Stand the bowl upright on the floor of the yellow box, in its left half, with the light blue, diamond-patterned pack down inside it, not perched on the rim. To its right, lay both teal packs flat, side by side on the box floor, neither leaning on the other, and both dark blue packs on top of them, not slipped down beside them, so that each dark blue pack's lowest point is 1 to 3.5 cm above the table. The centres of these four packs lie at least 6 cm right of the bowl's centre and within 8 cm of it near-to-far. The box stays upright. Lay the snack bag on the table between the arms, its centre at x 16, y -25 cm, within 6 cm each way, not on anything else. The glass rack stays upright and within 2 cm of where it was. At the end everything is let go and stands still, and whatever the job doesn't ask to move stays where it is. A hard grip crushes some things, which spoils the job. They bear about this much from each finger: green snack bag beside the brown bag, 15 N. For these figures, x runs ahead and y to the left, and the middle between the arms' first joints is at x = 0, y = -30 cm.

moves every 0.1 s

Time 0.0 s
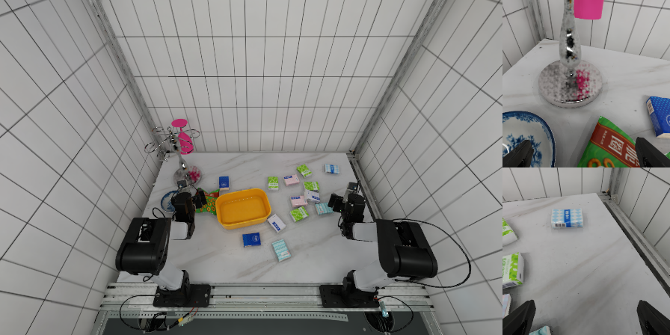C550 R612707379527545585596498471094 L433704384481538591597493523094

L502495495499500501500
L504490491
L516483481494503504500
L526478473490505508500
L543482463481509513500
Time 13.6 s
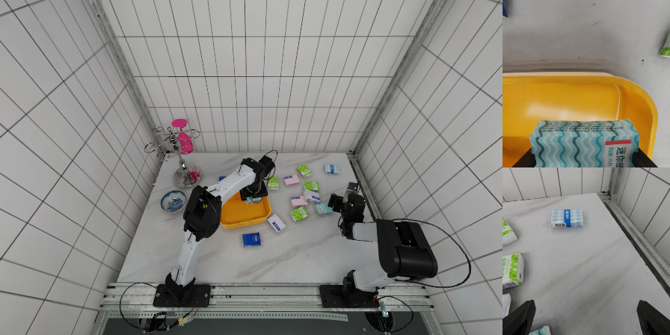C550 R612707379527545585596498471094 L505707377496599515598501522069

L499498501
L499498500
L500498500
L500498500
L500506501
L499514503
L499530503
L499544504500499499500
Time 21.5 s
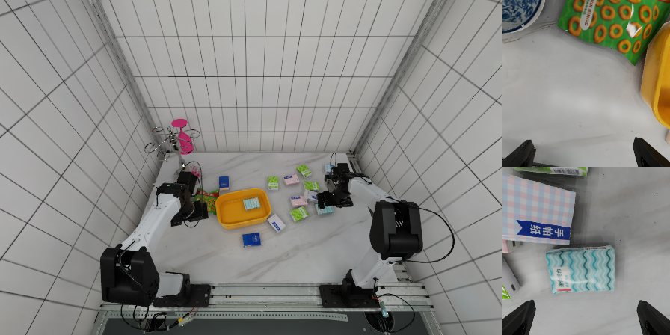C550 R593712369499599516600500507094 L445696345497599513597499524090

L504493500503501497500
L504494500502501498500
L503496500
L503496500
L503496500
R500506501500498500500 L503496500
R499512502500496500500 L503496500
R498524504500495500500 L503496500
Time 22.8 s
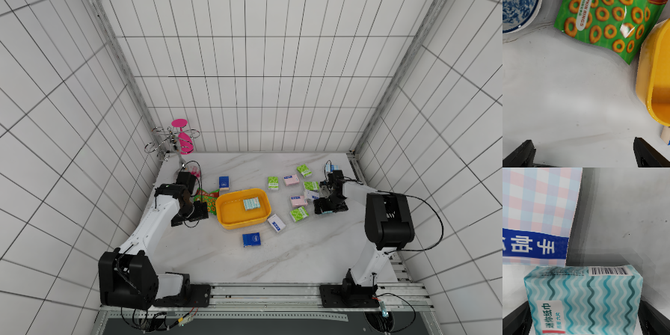C550 R593725369498599512599501513094 L446695344500599515597497524090

R499509509504499500500 L501498502
R500506507503499500500 L501498501
R500506506 L500498501
R500506504 L500498501
R500506504 L501498501
R500506504 L501498501
R500506504 L500498502
R500506504 L500498502
R500506504 L501498501
R500506504 L501498501
R500506504 L500498501
R500506504 L500498502
R500506504 L500498502
R500506504 L500498501
R500506504 L501498501
R500506504 L501498501
R500506504 L500498502
R500506503 L500498502
R500506503 L500498501
R500506503 L500498501
R500506503 L500498501
R500506503 L501498502
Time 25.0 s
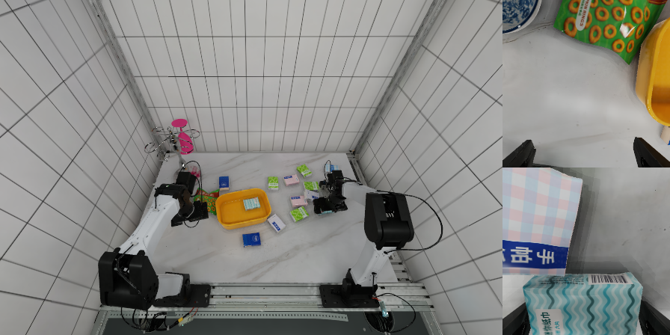C550 R593726370498599514599500513094 L446695344500599515597497524090

R500506503 L500498502
R500506503 L500498501
R500506503 L501498501
R500506503501499500495 L500498501
R500506503501499500495 L500498501
R500506503501499500494 L500498502
R500506501501499500494 L500498502
R500506501501499500494 L501498502
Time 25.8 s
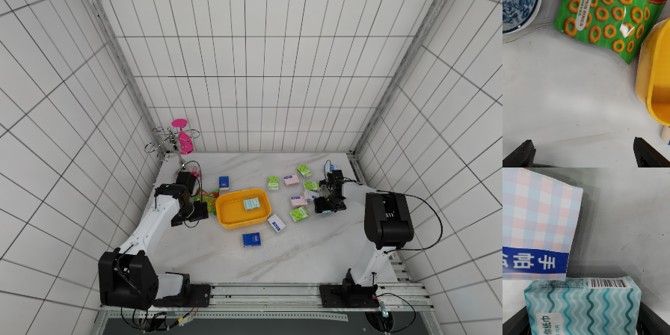C550 R592726371498599516599500513084 L446695344500599515597497524090

R500506500500499500494 L501498502
R500506499500499500494 L500498502
R500506498499499500494 L500498501
R501506498499500500494 L500498501
R501506497499500500494 L501498502
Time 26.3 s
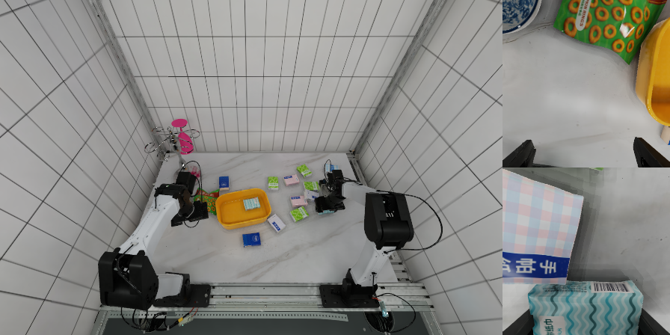C550 R592726372498599517599500514074 L446695344500599515597497524090

R501506497498500500494 L500498502
R501506496498500500494 L500498502
R501506496498500500494 L500498502
R501506495498500500494 L500498502
R501506495498500500494 L501498501
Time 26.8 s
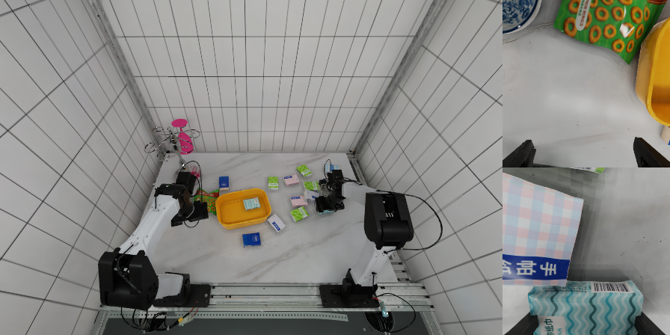C550 R592726372498598517599500514069 L446695344500599515597497524090

R501506495498500500495 L500498501
R501506495498500500507 L500498501
R501499495 L500498501
R501491495 L500498501
R491478494498499499500 L501498501
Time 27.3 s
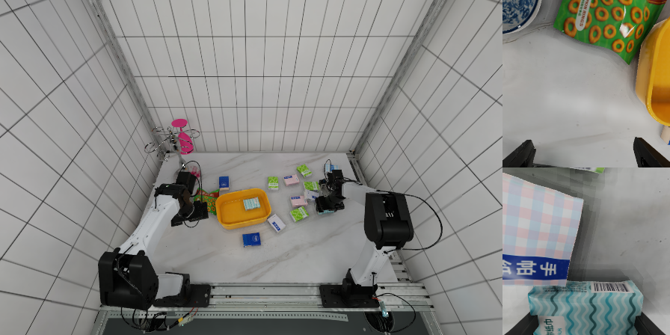C550 R592726372498599516599500514069 L446695344500599515597497523090

R481464494 L501499501
R460452495499499498500 L500499501
R447442496501500498500
R438441494501501497500
R438445490499503496500
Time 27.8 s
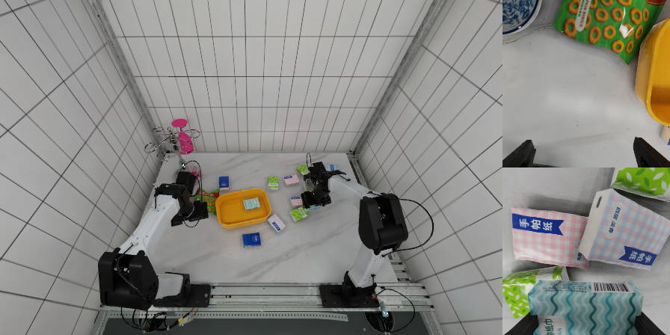C550 R570712371496599513597501522069 L446695345500599515597497523090

R439452487498505495500
R440458486497505495500
R439470484496506494500
R440478484494506493500
R439484484495506492500
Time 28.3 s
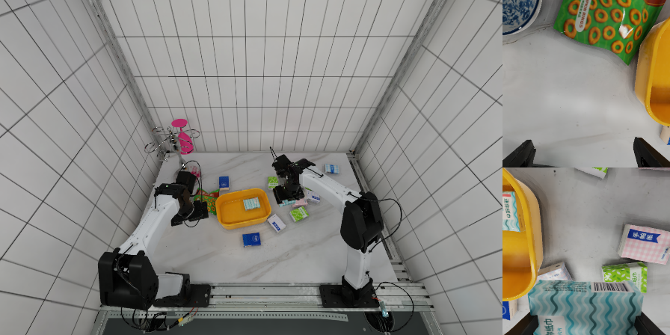C550 R541699368497599512597500526069 L446695345500599515597497523090

R438486486496505492500
R442492487497505493500
R446497488498505493500
R463506490498505494500
R476513492499505494500
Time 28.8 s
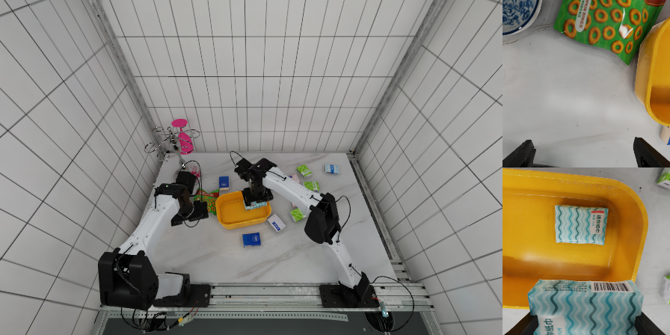C550 R509700364499600509596499527069 L446695345500599516597497523090

R495515495499505493500
R504513500499505494500
R507504504501504496500
R507498505502503497500
R507495505503502497500
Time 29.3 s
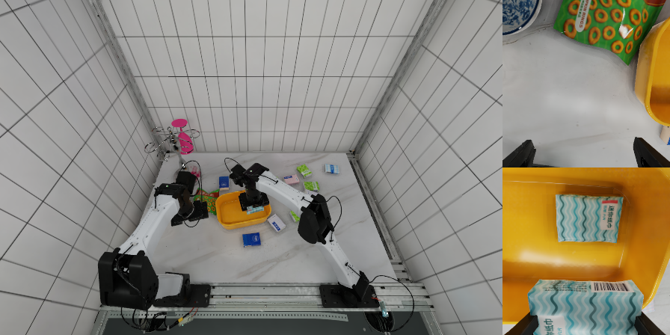C550 R507705363503600506597496525069 L446695345500599516597497523090

R507494505503502497500
R507495505503502497500
R507495505503502497500
R507494505502502498500
R507494504502502498500
R507495504502502498500
R507495504502502498500
R507495504502502498500
R507495504502502498500
R507495504502502498500
R506495504502502498500
R505495503502501498500
R503495502
R502495502
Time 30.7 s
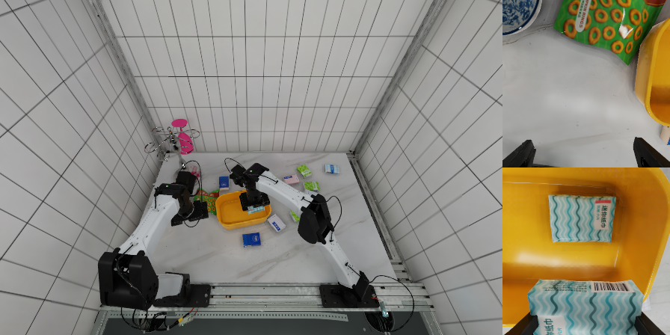C550 R508705363505600507597493524069 L446695345500599516597497523090

R501495503
R501495503
R501495503
R501496502
R501496502
R501496502
R501496502
R501496502
R499504501
R498512500
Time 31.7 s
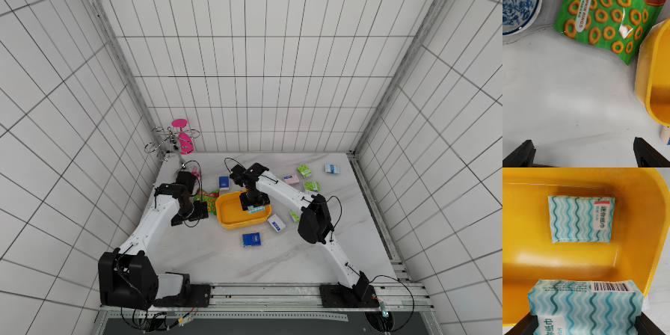C550 R509705363506600507597493524069 L446695345500599516597497523090

R497528499
R496539500
R493536502503500502500
R490528505504500504500
R489519506505500505500
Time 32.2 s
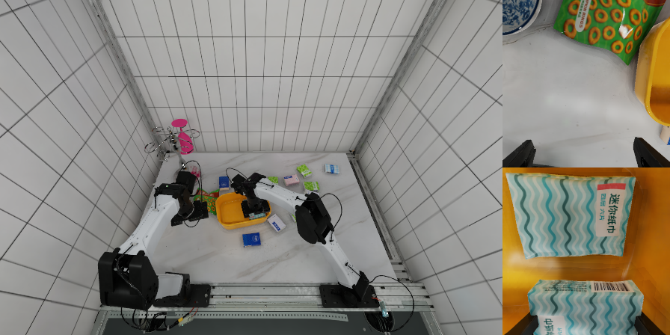C550 R510720362508600505597491523069 L446695345500599516597497523090

R490515505504499504500
R492509502503499503500
R492502501503499502500
R494500499
R496500498
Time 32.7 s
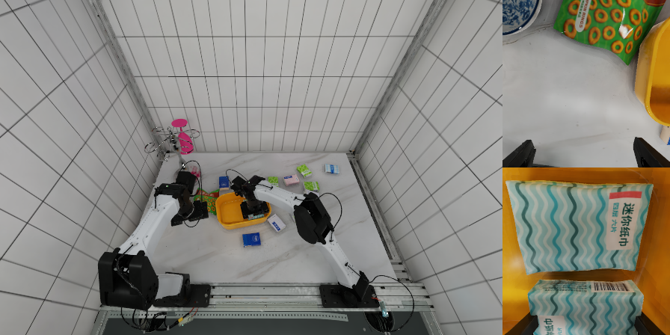C550 R509722362507600507597492523069 L446695345500599516597497523090

R497500498
R497500499
R498500499
R498500499
R498500499
R498500499
R498500498
R498500498
R498499499
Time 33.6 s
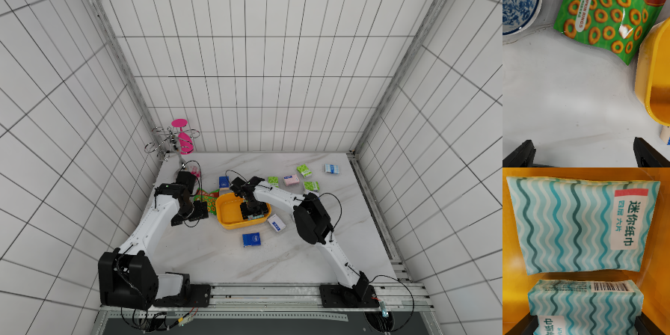C550 R508723362507600507597492523069 L446695345500599516597497523090

R498498500
R498497500
R498498500
R498497500
R498497500
R498497500
R498497500
R498497500
R498497500
R499498500
R499498501
R499498501
R500498501
R500498501
R500502501
R500505501
R500505501
R501504500
R501503500500500500514
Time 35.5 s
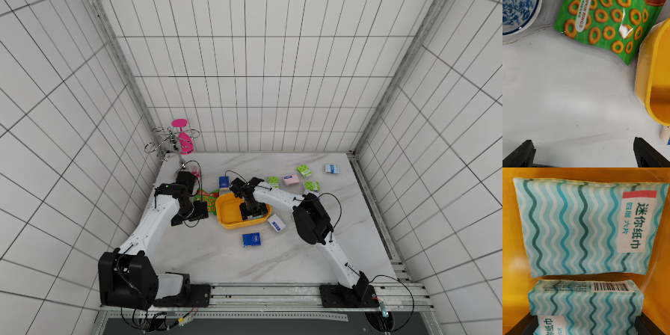C550 R507724362506600508597492523071 L446695345500599516597497523090

R501503500499500500514
R501502499499500500509
R501502499
R501502499
R501502499
R501494499
R501486499
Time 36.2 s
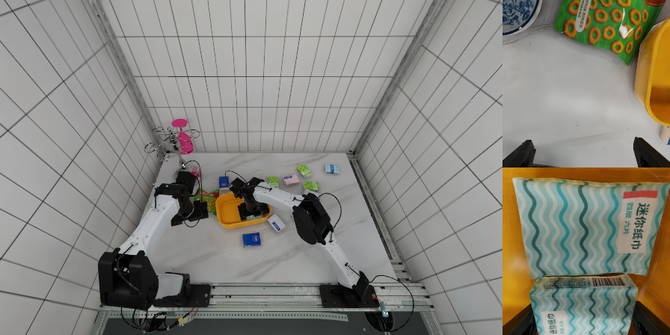C550 R507724362506600508597492523082 L446695345500599516597497523090

R500467499 L506499506
R498449500 L512498511500501500500
R515436495 L526495525500502500500
R535433488499500500500 L538496535
R562442480499500498500 L549496547499501501500
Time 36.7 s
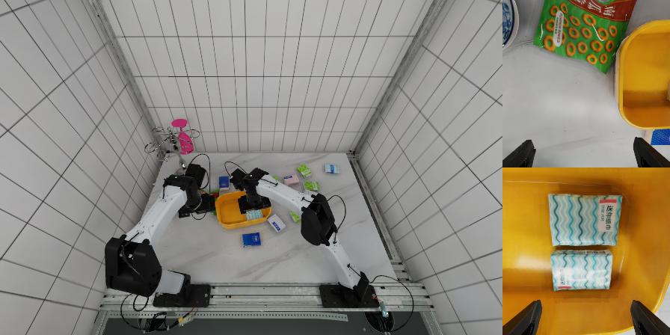C550 R508709362504599510597494523082 L453692351501599517598495519090

R575446481 L554496554499500502500
R584457484502500501505 L545503564499499503495
R582467488503499502505 L533511570498499504495
R580479488503497502505 L512524573497499505494
R576485490504496503500 L498532574497500506500
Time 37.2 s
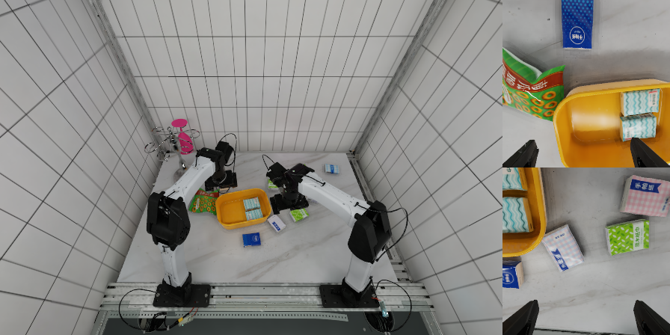C550 R544692352506599509598493520088 L474692383503598518599495514084

R576493490505496503500 L487539570497501505500
R576498489505495503500 L481542567497503505500
R572503489505494504500 L483544552497503505500
R567506490504493504500 L487546539496504505500
R555507492504493504500 L491541519496503504500
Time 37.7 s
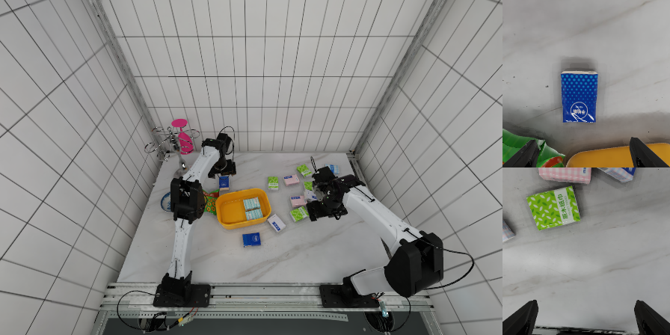C550 R577692345505599513598493516089 L470706407501598518599497513083

R544506494503492504500 L494536509496502503500
R529504497503491504505 L494525502497501503500
R518503499503492504505 L495520502498500503500
R507501501503493503500 L494520500498500503500
R500500501502494503500 L494520499497500503500
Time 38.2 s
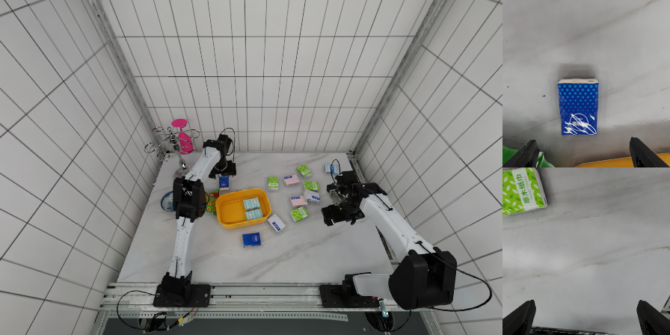C550 R589694343504599514598493520093 L470709409500599517599498511083

R497499502502496503500 L494520499497500503500
R497499501502497503500 L494516500498500502500
R497499501502498503500 L494516500498499502500
R497499501501498503500 L494516500497499502500
R498499501501499503500 L494515499497499502500
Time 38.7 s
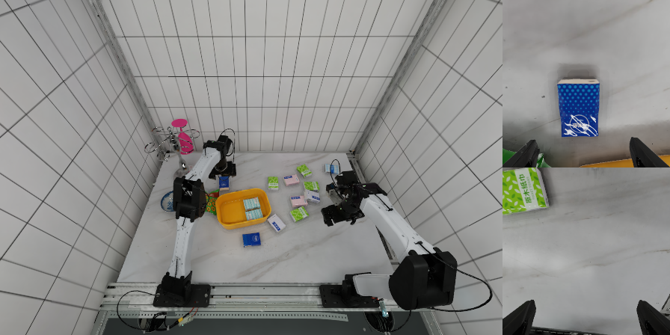C550 R589694344504599515597493522093 L470710409500599517599498511083

R498499501501499503500 L495515499497499503500
R498499501501499503500 L495515499497499502500
R497499501501499503500 L495515499497499502500
R497499501501499503500 L495515499497499502500
R498499501501499503500 L495515499497499503500
R498499501501499503500 L495515499497499502500
L495514499498499502500
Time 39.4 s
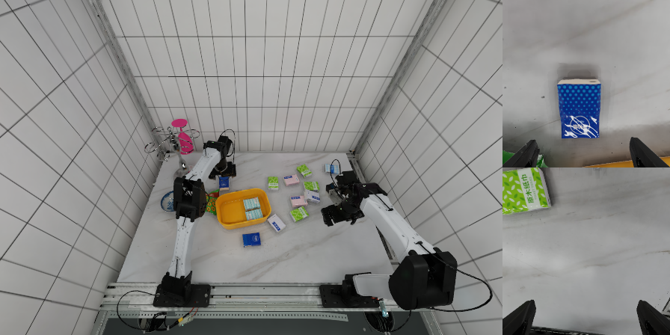C550 R589694343503599515597494523093 L469711408500599516599498511083

L496511500
L496511500
L495510499
L496510500
L496511499
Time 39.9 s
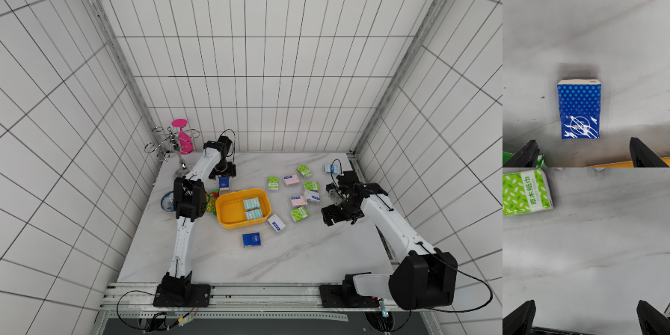C550 R589694344501599515597495523093 L469711408500599516599498511083

L496510499
L496510499
L496510499
L496510499
L495510499
L496510499
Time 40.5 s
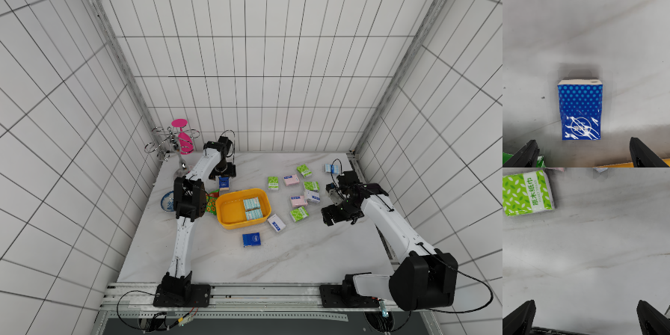C550 R588694344500599516597496524093 L469712408499599516599499511083

L497507500
L498506501
L498506500
L498505500
L498511501
L498517501
L497528502498500502500
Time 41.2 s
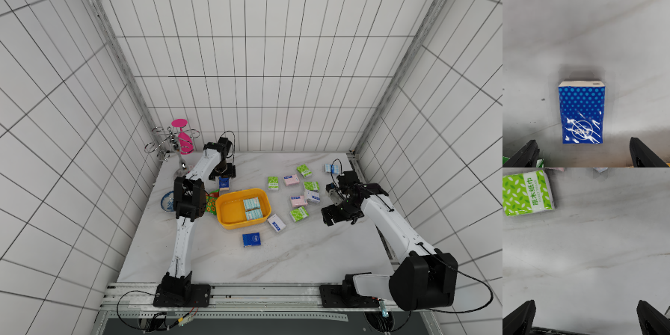C550 R588694344500599516597496524093 L469713408499599516599499511083

L496537503498500502500
L496538505
L497535505
L498526506
L499520506
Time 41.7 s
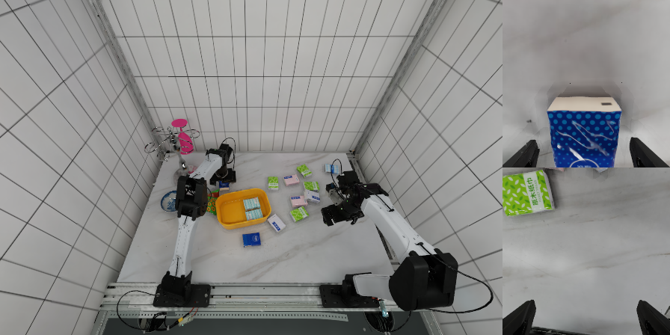C550 R588694344500599516597496524093 L468724409498599513599501512083

L499512504
L500506502501500500500
L499504500
L499504499
L499502500
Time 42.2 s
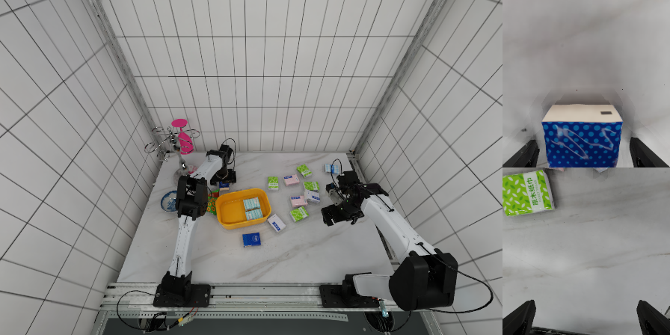C550 R588694344500599516597496524093 L468726410498599515599500512083

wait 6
L499502499
hold
hold
hold
hold
L500500500500500500495
L500500500500500500495
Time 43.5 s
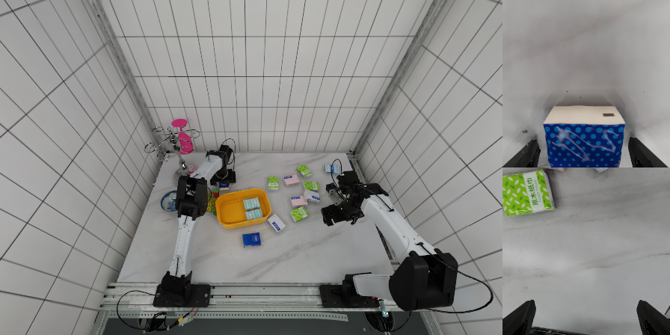C550 R588694344500599516597496524093 L468726410498599515599500512080

L501500500500500500494
L501500499500500500494
L501500499499500500494
L501500499499500500494
L501500499499500500494
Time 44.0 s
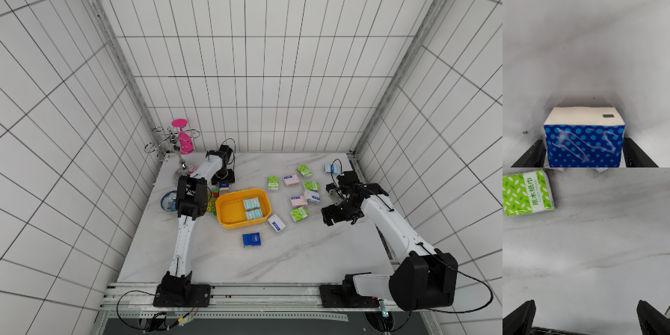C550 R588694344500599516597496524093 L468726410498599515599500512070

L501500499499500500494
L501500499499500500494
L501500499499500500494
L501500500500500500494
L501500500500500500494
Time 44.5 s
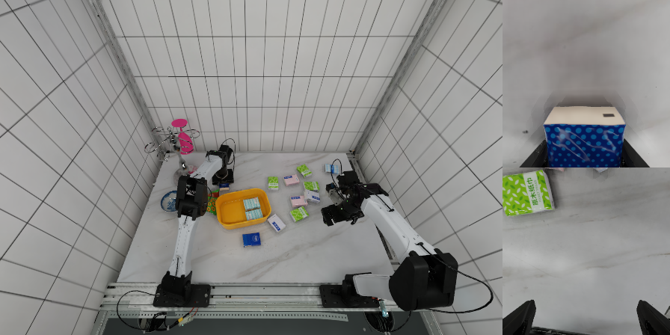C550 R588694344500599516597496524093 L468726410498599515599500512059

L501500500500500500494
L501500500500500500494
L501500500500500500494
L501500500500500500494
L501500500500500500494
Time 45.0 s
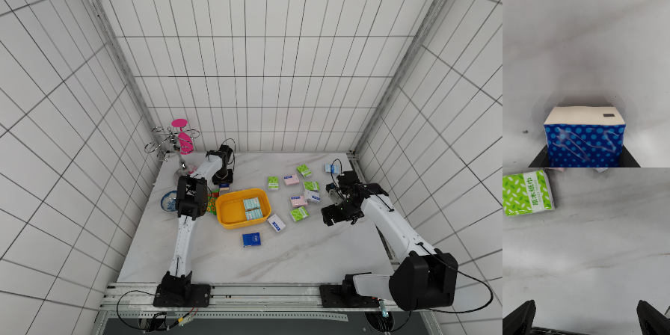C550 R588694344500599516597496524093 L468726410498599515599500512048

L501500500500500500494
L501500500500500500494
L501500501500500500494
L501500501500500500495
L501500501500500500495
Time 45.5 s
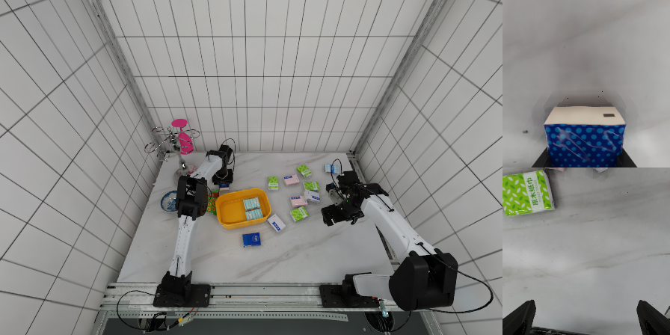C550 R588694344500599516597496524093 L468726410498599515599501512045

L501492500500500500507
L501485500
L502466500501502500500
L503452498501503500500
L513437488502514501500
